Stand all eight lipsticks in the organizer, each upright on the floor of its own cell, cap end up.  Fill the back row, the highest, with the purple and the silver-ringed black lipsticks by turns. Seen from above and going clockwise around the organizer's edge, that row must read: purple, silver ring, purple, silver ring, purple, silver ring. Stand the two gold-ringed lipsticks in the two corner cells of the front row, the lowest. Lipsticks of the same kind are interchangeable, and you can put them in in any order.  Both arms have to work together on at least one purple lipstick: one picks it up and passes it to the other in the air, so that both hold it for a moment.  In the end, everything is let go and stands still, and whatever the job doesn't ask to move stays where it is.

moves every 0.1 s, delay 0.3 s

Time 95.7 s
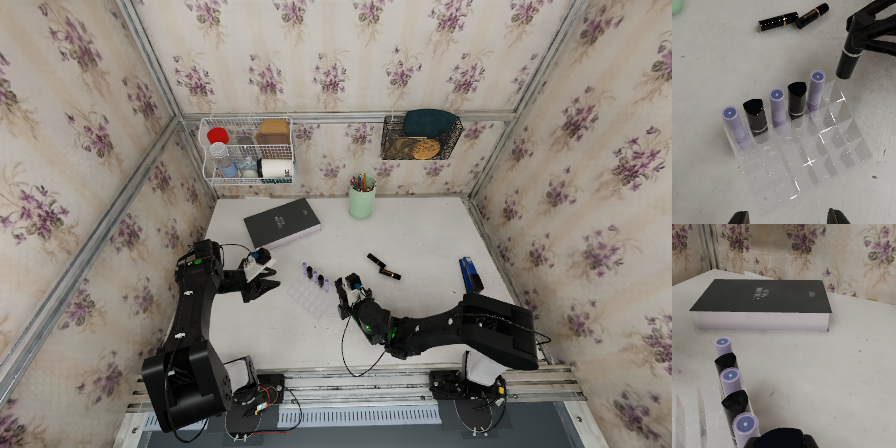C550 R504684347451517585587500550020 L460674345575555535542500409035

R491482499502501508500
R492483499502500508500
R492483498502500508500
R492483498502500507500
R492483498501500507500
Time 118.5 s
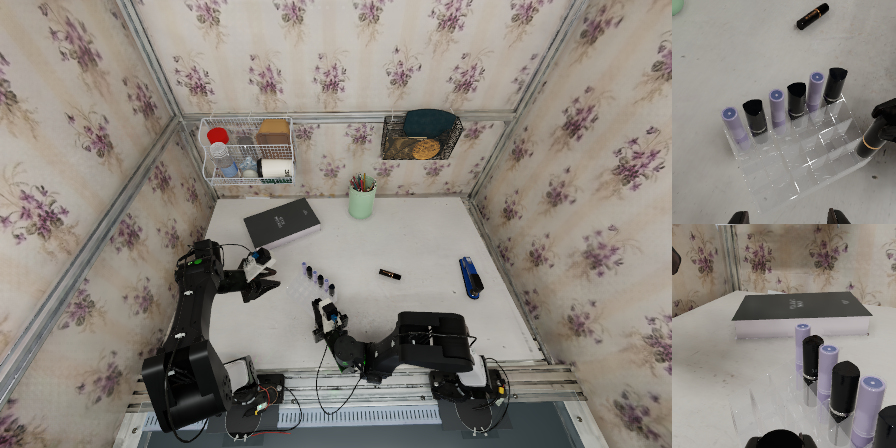C550 R487691335452503588588504548019 L460674345575555535542500409035

R501511500499501498500
R501512501499501496500
R501511502500501495500
R500512504501501493500
R500513505501501492500
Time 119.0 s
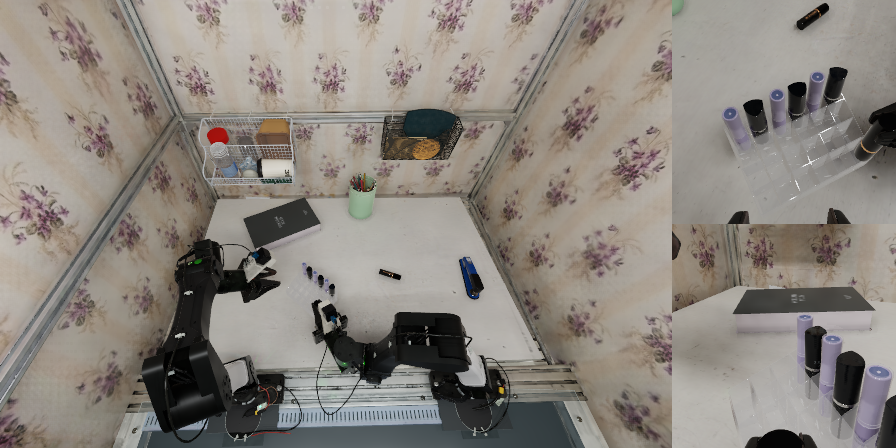C550 R487692334451503587587504549019 L460674345575555535542500409035

R499515505501501491500
R499516504501501491500
R499519503500501491500
R500521502499501491500
R500524501498501491500
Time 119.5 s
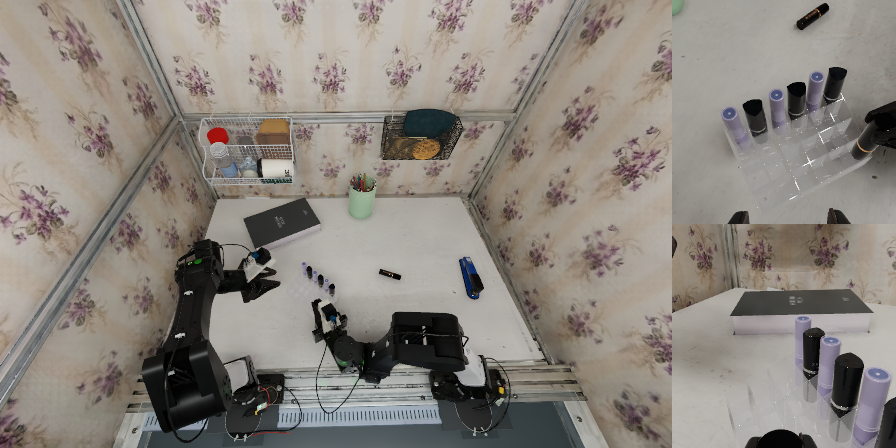C550 R487692335452502588588503548019 L460674345575555535542500409035

R500527501497501492500
R501527501497501491500
R500500500500500500500
R500500500
hold
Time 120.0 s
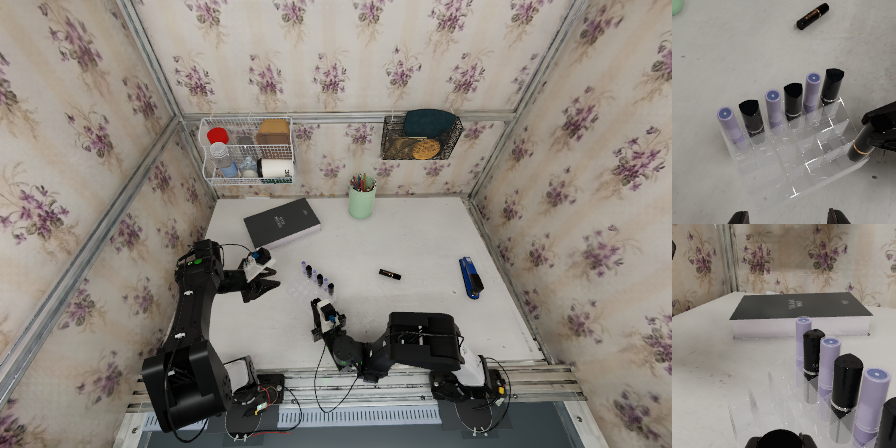C550 R486692336453500588588504547019 L460674345575555535542500409035

R500502500
R500501500500500498500
R500499500501500497500
R501499500502500496500
R502499499503500494500
R503500499503500494500
R504501499502500494500
R504502499501500495500
